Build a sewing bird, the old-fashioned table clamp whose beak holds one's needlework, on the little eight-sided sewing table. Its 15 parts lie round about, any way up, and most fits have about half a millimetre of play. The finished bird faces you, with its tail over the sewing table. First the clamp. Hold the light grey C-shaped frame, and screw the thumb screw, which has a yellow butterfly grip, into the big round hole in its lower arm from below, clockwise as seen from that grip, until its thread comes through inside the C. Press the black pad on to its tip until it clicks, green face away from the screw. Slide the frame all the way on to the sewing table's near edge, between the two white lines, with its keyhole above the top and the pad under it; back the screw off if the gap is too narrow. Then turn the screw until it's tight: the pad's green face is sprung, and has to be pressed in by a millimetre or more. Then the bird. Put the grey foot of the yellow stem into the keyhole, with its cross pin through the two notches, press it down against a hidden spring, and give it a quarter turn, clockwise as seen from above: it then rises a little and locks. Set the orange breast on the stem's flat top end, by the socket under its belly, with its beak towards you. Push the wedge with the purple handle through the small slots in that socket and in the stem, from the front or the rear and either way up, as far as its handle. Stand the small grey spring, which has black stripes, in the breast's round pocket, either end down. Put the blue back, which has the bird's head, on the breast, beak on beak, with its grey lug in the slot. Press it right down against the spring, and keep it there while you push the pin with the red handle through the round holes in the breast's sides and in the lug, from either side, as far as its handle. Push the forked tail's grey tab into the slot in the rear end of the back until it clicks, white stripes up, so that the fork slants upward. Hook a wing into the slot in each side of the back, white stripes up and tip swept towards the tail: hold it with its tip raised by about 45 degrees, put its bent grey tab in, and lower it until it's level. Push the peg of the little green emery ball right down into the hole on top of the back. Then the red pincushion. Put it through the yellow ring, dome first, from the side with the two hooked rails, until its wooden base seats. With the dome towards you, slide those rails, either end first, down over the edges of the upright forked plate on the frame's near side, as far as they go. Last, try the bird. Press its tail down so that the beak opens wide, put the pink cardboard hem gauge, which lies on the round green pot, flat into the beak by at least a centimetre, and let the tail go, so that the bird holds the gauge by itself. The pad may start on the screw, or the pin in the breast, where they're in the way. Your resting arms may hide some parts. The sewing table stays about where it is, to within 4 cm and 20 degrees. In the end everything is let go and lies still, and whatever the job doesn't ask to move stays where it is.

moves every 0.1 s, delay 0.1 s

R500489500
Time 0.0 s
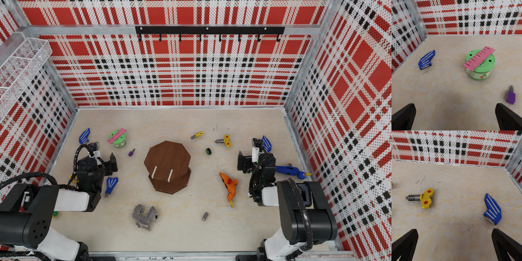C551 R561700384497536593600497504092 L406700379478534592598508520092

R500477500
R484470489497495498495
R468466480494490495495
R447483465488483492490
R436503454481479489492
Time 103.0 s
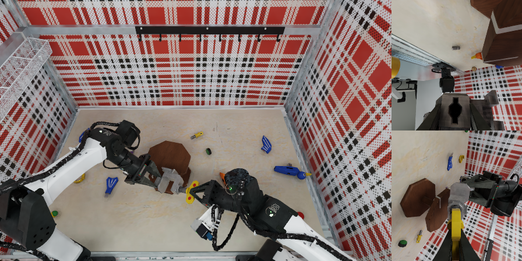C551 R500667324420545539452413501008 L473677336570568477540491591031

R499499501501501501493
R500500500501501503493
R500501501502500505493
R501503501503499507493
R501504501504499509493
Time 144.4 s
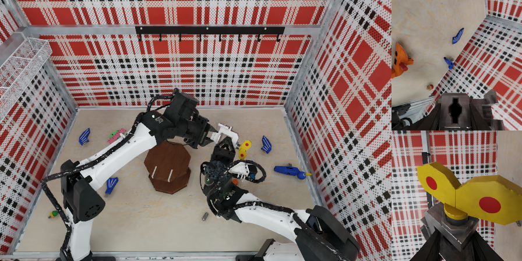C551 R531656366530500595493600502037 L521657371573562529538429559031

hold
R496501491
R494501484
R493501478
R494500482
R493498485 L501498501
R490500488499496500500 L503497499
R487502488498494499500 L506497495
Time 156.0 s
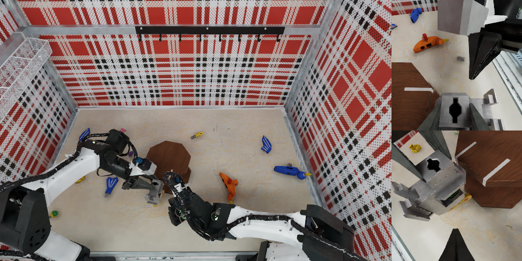C551 R480695326441561553574514566000 L470682337582554482479499402030

R504514503541491465500
R504513502540492465500
R504510502540492465500
R504508503539493464500
R503506502539493464500
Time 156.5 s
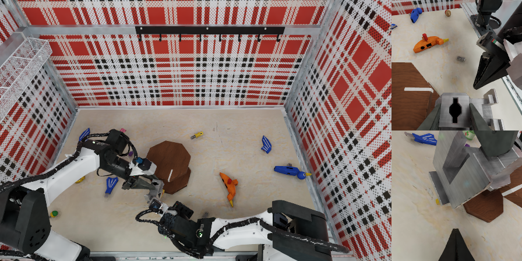C551 R478703324456555571553452570000 L470682337582554482479499402030

R501505502538494464500
R499502501538495464500
R498499501536496466500
R498497499535497468500
R500495500529499473500
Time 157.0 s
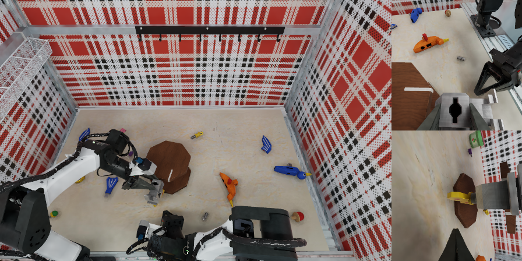C551 R475709323467539586511411545000 L470682337582554482479499402030

R501494500524501478500
R503491501517503487500
R505491501511503494500
R507493500507503498500
R507495500505503499500
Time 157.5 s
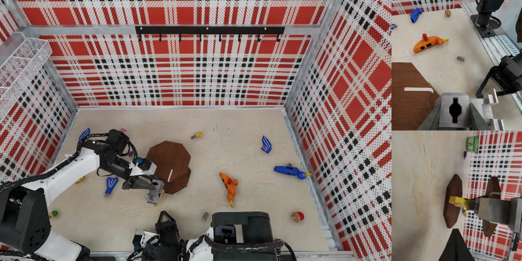C551 R474708323471529591494404528000 L470682337582554482479499402030

R508498499504503499500
R508499499503503499500
R508499499503503499500
R507500499503503499500
R507500499503503499500
R507500498503502499500
R507500498503502499500
R507500498502502499500
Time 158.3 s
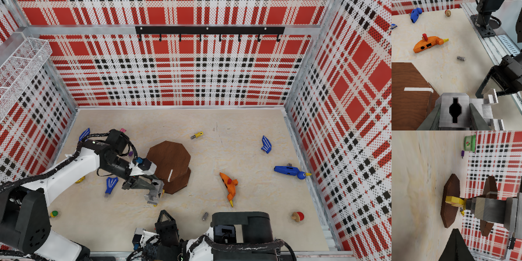C551 R474707323471528592494404527000 L470682337582554482479499402030

R508501498502502499500
R508501498502503499500
R508501498502503499500
R508501499502503499500
R508501498502503499500
R508501498502502499500
R507500498502502499500
R507500498502503500500
R508500498502503500500
R508500499502503500500
R507500498502502500500
R507500498502503500500
R507500498502503500500
R507500498502503499500
R508500499502503499500
R508501498502502500500
R508501498502502500500
R508501498502503500500
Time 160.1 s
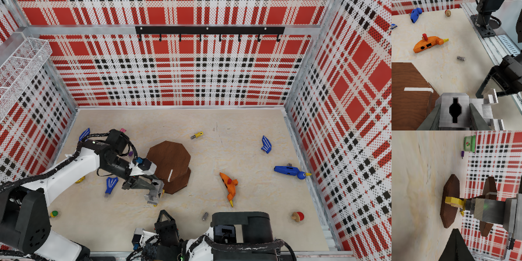C551 R474707323471528592494404527000 L470682337582554482479499402030

R509501498502503499500
R509501498502503499500
R509501498502503499500
R508501498502503499500
R508501498502503499500
R507501499
R507501500
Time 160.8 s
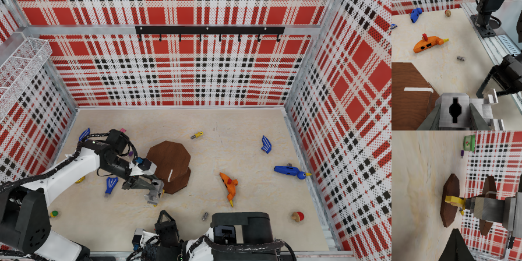C551 R474707323472527592494404526000 L470682337582554482479499402030

R506501500
R506501500
R506501500
R506501500
R506501500
R506501500
R505502499
R504502499
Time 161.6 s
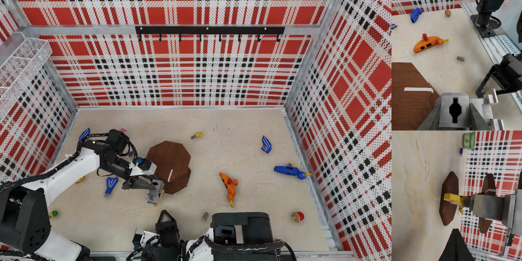C551 R475707323474526593494403526000 L470682337582554482479499402030

R503502499
R503502499
R503502499
R501503504
R500504509
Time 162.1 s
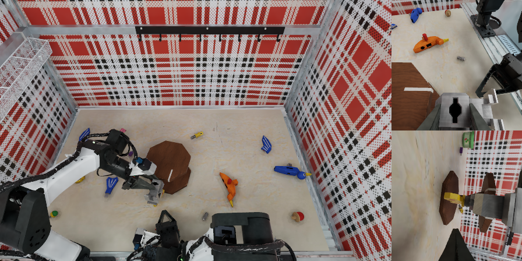C551 R475707323474526593494403525000 L470682337582554482479499402030

R498505513
R497506515
R496506515
R494505514
R493505514499497500500
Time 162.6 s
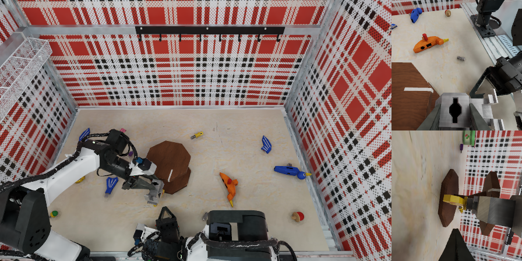C551 R475708328476525594494403525000 L470682337582554482479499402030

R492505515499497500500
R490504510499501500500
R487502506499504501500
R484500502499509501500
R488501500499514501500
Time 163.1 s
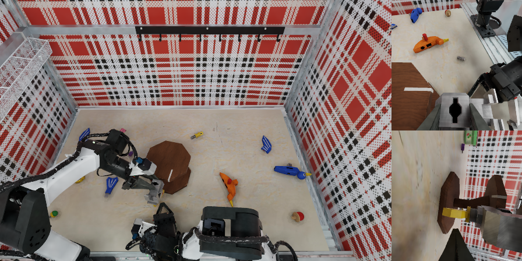C551 R471709332479526594496403526000 L470682337582554482479499402030

R492504500499516498500
R497506500499517496500
R502508502499517495500
R505508504500517494500
R508507505500516493500
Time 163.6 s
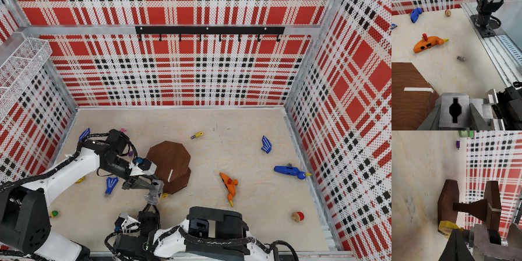C551 R461708332496527596506404527000 L470682337582554482479499402030

R509506507500515493500
R510504508500515493500
R510502509500516493500
R511501511500516493500
R514500512500515492500
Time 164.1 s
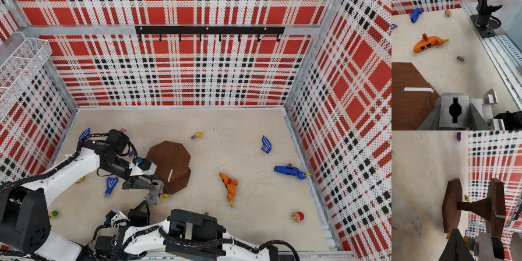C551 R456710334512528595513404527000 L470682337582554482479499402030

R519499508500511491500
R520499505499507490500
R519500502499504491500
R514501502499503493500
R510502502499502494500
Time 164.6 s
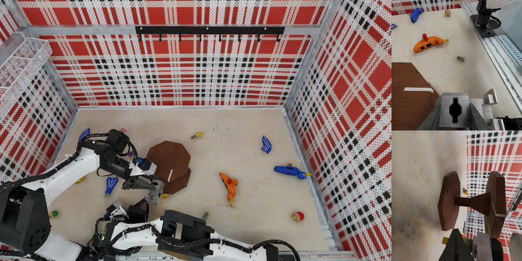C551 R458709336521527594512404524000 L470682337582554482479499402030

R509502502498502494500
R508503503498501494500
R507503503498501494500
R507503503498501494500
R507503503498501494500
R507503503498501494500
R507503503498501495500
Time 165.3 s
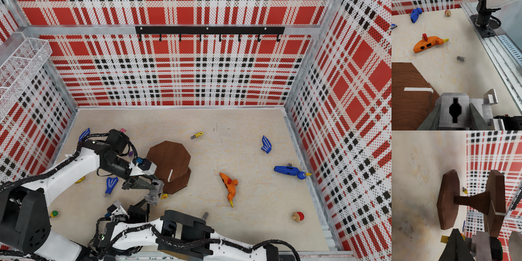C551 R458709336521526594512404524000 L470682337582554482479499402030

R507503502498501495500
R507503502499501495500
R506503501499501496500
R506503501499501496500
R506503501499501496500
R506503501499501496500
R506503501499501496500
R506503501499501496500
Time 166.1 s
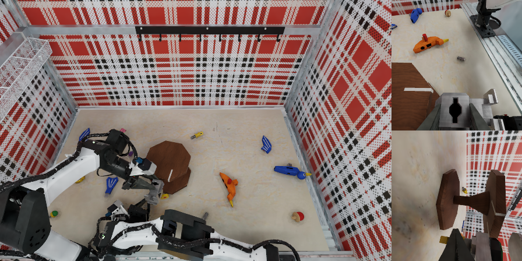C551 R459709336522526594510404525000 L470682337583553482479499402030

R505503501499501497500
R504504501
R504504501
R504504501
R503504501
R503504501
R503504501
R503504501
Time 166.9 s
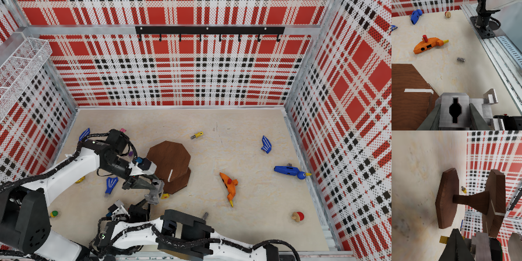C551 R459709336522526594508403525000 L470681337583553481479499402030

R503504501
R503504501
R503503501
R502503501
R503503501
R503503501
R502504501
R502503501
R503503501
R502503501
R502503501
R502503500
R502503501
R502502501
R502502501
R502502501
R502502501
R502502501
R502502500
R502502501
R502502501
R502502500
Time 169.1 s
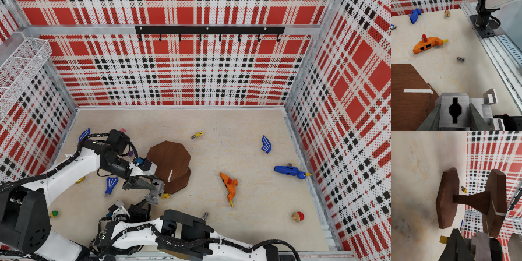C551 R460709336523526594509403525000 L471682337582553481478500402030

R502502500
R502502500
R502502500
R502502501
R502502500
R502502500
R502502500
R502502500
R502502500
R502502500
R502502500
R502502500
R502502500
R502502500
R502502500
R502502500
R502502500
R502502500
R502502500
R502502500
R502502500
R502502500
R502502500
R500501501 L501500503
R498501502 L501501506500500501490
R496501502 L502501509
R494500502 L502500510
R493498500 L501499509
R493497498 L501498509502500501490
